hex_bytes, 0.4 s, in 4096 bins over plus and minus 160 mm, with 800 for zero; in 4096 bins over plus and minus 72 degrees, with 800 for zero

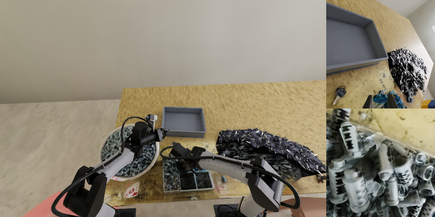R 92 828 291, -10 97 20, 91 0 42, 21. L 0 694 443, 77 33 55, 59 -71 -40, 16. Camera 896, -2 75 66, 100 2 0

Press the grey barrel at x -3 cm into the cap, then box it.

8087FE8018058057FAD50800800800800800800DBF
